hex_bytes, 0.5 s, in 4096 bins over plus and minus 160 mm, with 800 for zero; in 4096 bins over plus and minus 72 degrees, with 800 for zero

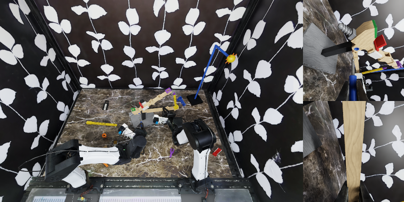R 95 779 560, -38 4 92, 26 -95 15, 16. L -53 720 405, 12 20 97, 36 -92 14, 11. Camera 892, 1 77 64, 100 -1 0

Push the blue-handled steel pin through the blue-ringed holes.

8007FE7F87FE7FD7FBFFF7DD7F880A8097FB7FEFFF
